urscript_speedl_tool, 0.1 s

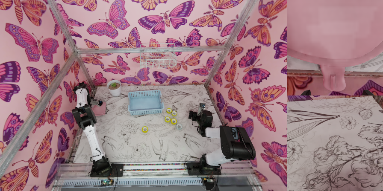R 410 822 506, 12 45 88, 99 -1 -13, 92. L -478 847 571, -20 98 0, 7 1 -100, 56. Camera 895, -1 77 64, 100 1 0

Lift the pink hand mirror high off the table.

speedl(in_tool([0.000, 0.000, 0.000, 0.00, 0.00, 0.00]), a=5) # right
rq_move(0) # right
speedl(in_tool([0.009, -0.001, 0.038, 0.00, 0.00, 0.00]), a=5) # left
rq_move(100) # left
